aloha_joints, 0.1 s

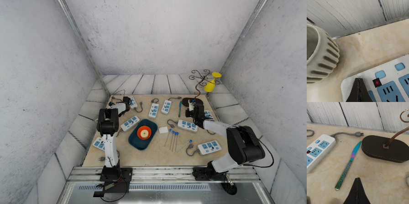R joints 10 95 48 14 5 -1, 454 -247 116, 84 4 -54, 9 -99 5, 0. L joints -1 130 91 -34 -47 -65, 476 424 41, 22 73 -64, 95 -31 -2, 0. Camera -55 60 801, 66 0 -75, -1 -100 0
[-0.013, 2.263, 1.588, -0.594, -0.828, -1.140, 0.00, 0.167, 1.654, 0.833, 0.245, 0.093, -0.010, 0.00]

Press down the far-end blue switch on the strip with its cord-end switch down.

[-0.013, 2.261, 1.571, -0.595, -0.787, -1.129, 0.00, 0.229, 1.760, 1.034, 0.041, 0.102, 0.012, 0.00]
